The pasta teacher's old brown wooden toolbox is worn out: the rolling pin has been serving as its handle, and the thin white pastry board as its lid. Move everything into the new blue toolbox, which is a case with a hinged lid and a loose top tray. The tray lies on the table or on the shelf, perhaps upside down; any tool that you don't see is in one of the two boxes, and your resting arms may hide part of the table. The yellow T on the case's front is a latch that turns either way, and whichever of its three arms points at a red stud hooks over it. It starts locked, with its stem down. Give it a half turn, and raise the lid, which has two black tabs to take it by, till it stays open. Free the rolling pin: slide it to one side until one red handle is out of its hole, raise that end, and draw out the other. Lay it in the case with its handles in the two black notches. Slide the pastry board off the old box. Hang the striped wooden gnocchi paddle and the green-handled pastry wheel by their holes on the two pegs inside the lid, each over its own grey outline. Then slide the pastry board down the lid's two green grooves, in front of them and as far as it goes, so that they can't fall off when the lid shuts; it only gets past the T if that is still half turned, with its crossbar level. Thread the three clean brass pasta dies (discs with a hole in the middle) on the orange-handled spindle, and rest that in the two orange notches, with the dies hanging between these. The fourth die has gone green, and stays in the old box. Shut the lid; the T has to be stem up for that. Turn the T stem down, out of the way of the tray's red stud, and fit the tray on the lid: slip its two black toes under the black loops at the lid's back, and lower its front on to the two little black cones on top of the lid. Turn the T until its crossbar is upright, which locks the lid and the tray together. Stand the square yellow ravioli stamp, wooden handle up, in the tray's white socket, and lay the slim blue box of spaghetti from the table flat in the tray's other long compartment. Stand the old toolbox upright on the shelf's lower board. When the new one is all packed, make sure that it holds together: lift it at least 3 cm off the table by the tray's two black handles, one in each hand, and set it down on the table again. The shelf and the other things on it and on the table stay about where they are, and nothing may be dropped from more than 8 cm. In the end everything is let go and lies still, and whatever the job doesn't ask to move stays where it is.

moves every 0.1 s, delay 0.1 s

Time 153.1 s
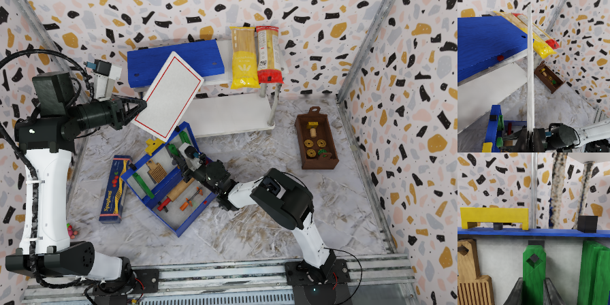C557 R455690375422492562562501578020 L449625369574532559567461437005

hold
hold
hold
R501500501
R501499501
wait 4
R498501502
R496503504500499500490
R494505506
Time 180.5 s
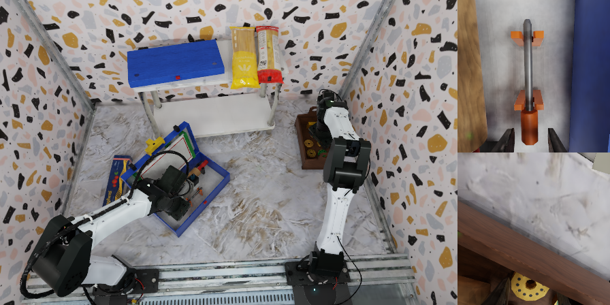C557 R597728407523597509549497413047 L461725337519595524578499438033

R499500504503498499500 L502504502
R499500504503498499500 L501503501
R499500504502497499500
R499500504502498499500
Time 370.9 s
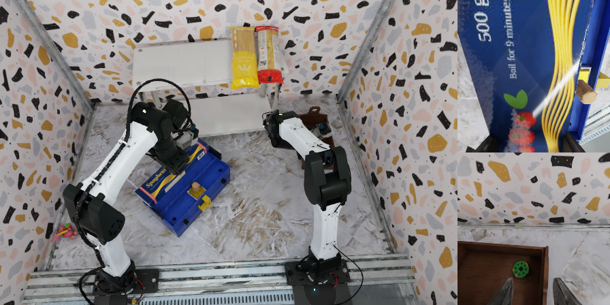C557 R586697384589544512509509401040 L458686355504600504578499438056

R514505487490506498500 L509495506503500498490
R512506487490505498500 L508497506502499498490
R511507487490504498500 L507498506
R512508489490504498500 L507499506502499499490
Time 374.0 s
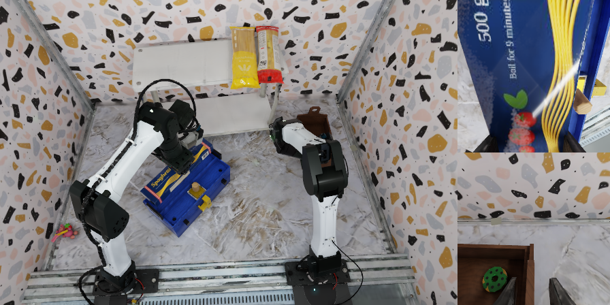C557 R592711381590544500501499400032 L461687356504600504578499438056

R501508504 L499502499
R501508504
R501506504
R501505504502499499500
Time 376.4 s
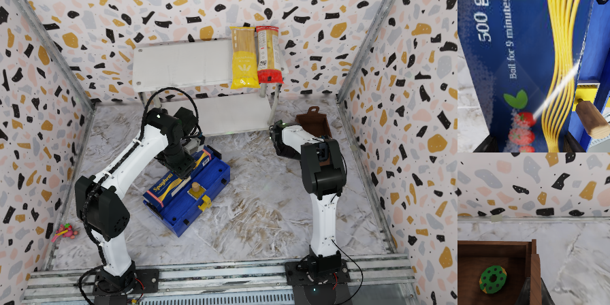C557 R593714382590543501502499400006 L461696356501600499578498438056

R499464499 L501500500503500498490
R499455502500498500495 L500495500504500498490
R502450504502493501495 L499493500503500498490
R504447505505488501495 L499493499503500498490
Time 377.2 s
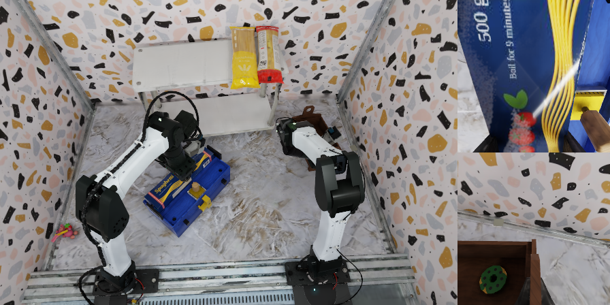C557 R595700376588547512521485403006 L461699356502600500578499438056

R506461500509476502495 L500496500
R502462504510476503495
R498462509511475504495 L501502501
R496462513512475505495 L501502501
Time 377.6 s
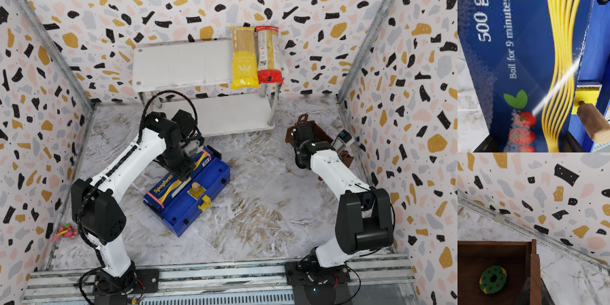C557 R599694369581551528543479412006 L461697355503600502578499438056

R493464518513475506495 L500502501
R490465521514475506495 L500502500
R486467522515475506495
R483467522515474507495
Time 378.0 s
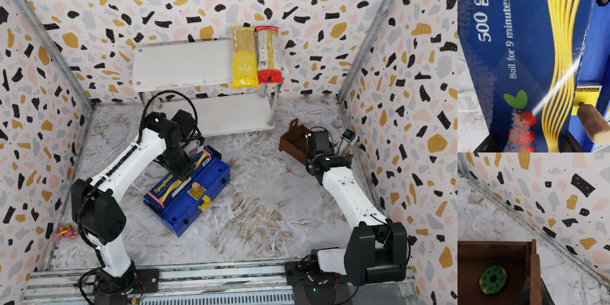C557 R598691367569557545565478428006 L461697356503600503578499438056

R480466521517474507495
R478464520518474508495
R474462523520474508495
R472461527521474508495
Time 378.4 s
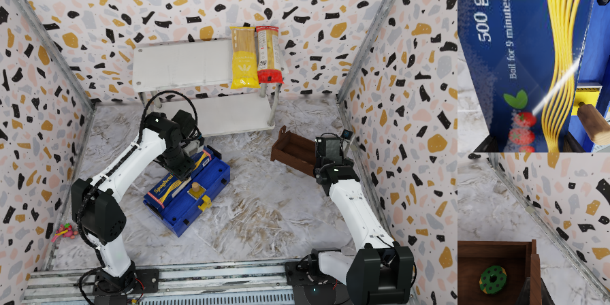C557 R595690367556561556579480442006 L461697356503600503578499438056

R468460534522474507495
R466459537522474507495
R463458543524474507495
R461457547525474507495
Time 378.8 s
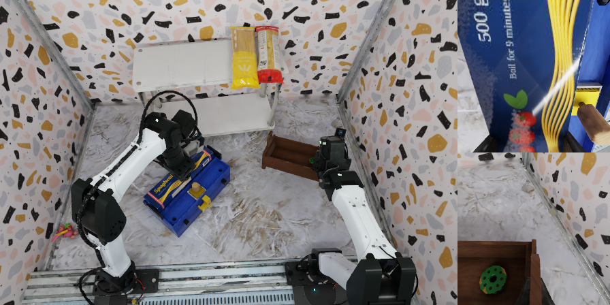C557 R587690371537564567592485464006 L461697356503600503578499438056

R459458553525474507495
R457462557525474507495
R464460548524479507495
R462456550526480507495
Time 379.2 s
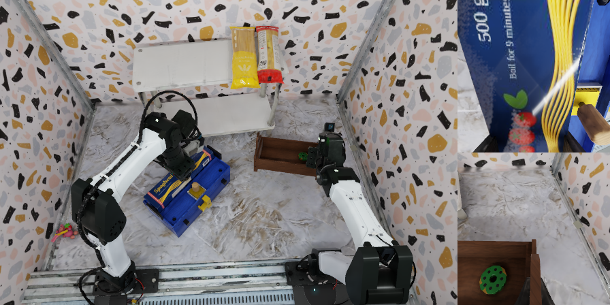C557 R580692378524564573597488479006 L461697356503600503578499438056

R461454553528480507495
R466453547527484507495
R472451539525487507495
R471450541526487508495
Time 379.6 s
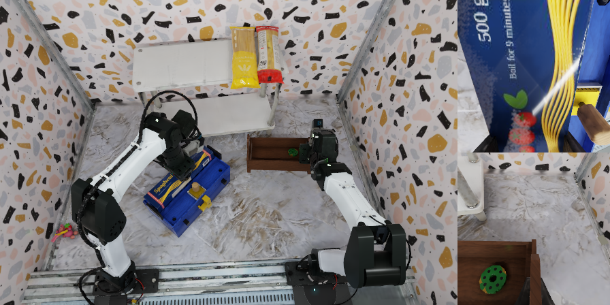C557 R573696386512563577599490493006 L461697356503600503578499438056

R468454547527486508495
R468456546525486508495
R468456544525486508495
R471450541526487508495
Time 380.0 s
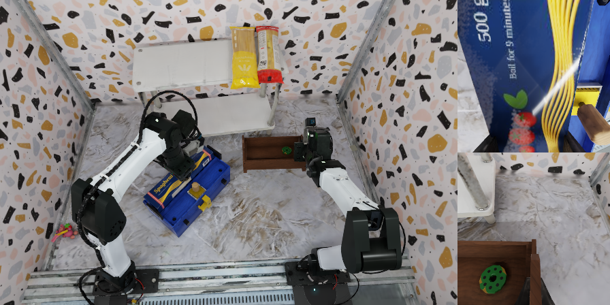C557 R569701392505562578600491500006 L461697356503600503578499438056

R472448541527489508495
R473448539526489508495
R475446535525490508495
R477446533524491508495
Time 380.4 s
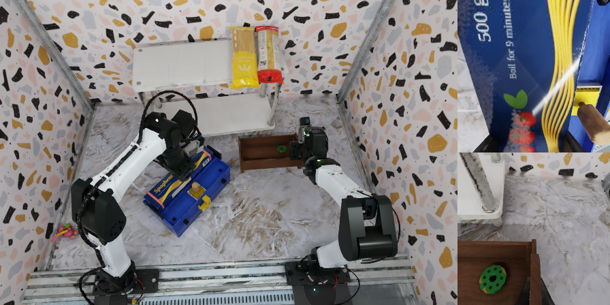C557 R566704395501561579600492504006 L461697356503600503578499438056

R478446531524492508495
R478447531523492508495
R478449530522492508495
R479450530522492508495
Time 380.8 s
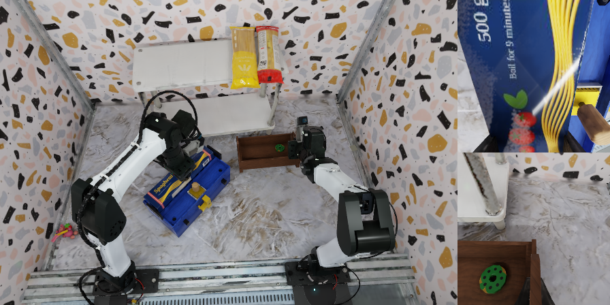C557 R565705398499560580600493506006 L461697356503600503578499438056

R480448528522492508495
R480446527523493508495
R481444526523493508495
R482443525523494508495
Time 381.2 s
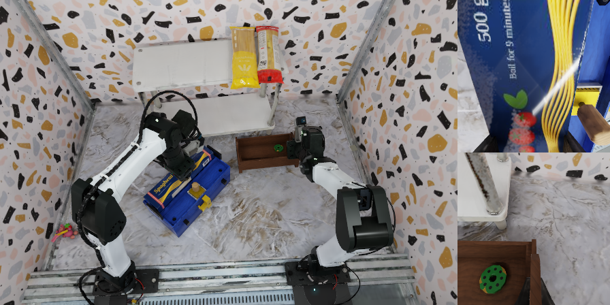C557 R564707399498560580599493507006 L461697356503600502578499438056

R482445524522494508495
R482446523521494508495
R484448522520494507495
R488455518518496506495
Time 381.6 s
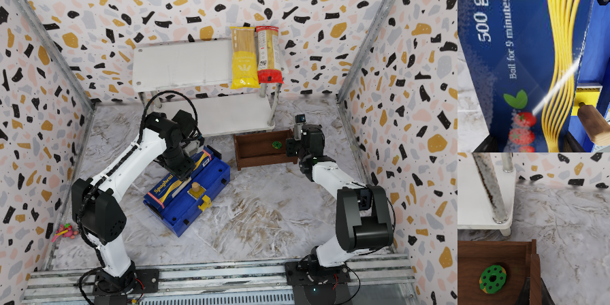C557 R561702401494555583599495511006 L461697356503600502578499438056

R493464513515498505495
R497473508511499503495
R499479506509500502495
R500484504507501501495
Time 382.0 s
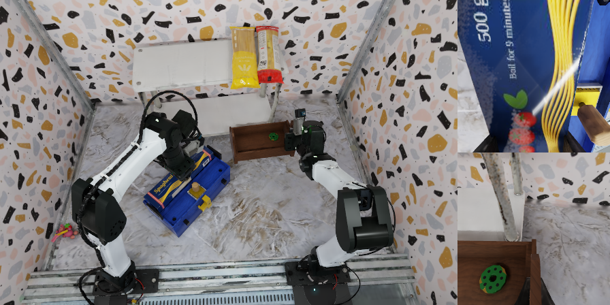C557 R559696404489548587599498513006 L461697356503600502578499438056

R501490503504501500495
R502496501
R502501500
R502502499
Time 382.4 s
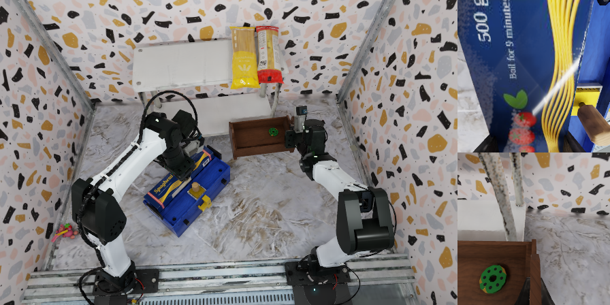C557 R559692405489543590599499513006 L461697356503600502578499438056

R502502499
R502502499
R502502499
R502502499
R502502499
R501502499
R501502499
R501502499
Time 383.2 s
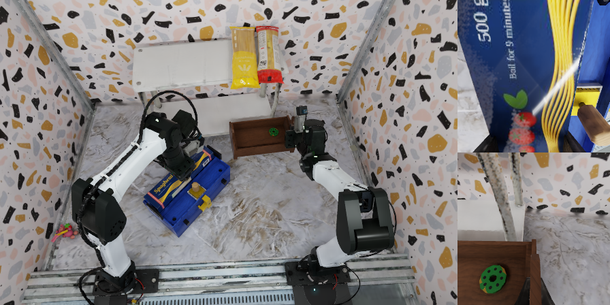C557 R559693405489543590599499512006 L461697356503600502578499438056

hold
hold
hold
hold
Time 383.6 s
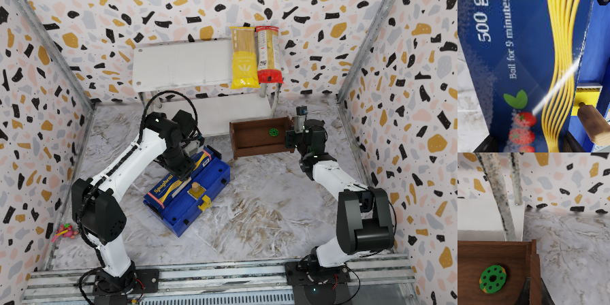C557 R559693405490544589599499512006 L461697356503600502578499438056

R495498499501506500495 L500499501499500501490
R490497497502511501495 L499499501
R478497498502511502495 L499498502
R472499501502509503495 L500495503
R472501507501508503495 L500493503
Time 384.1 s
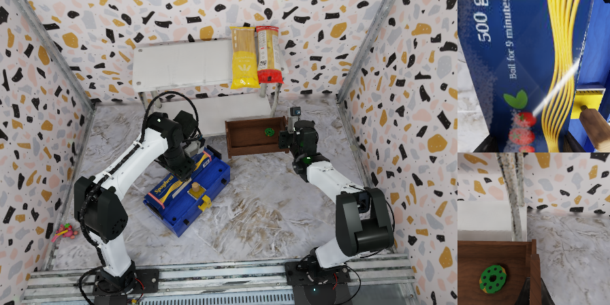C557 R551692403494543590600497508006 L461699356502600501578499438056

R473502513501507503495 L500493502
R475505521500507502495 L499494502
R476511524498506502495 L499494502
R478514527497505501495 L499495502
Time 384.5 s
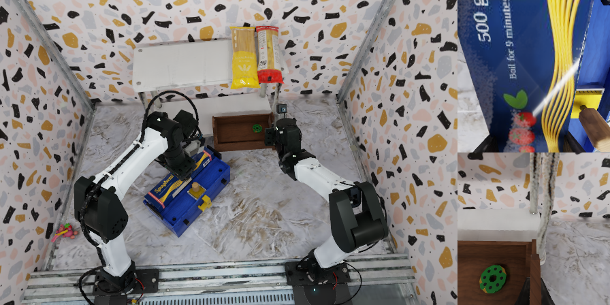C557 R542689406495540591600498506006 L461698356503600501578499438056

R480515528497505501495 L499497501
R481514529497505501495
R482514530497504501495
R484515532497504501495
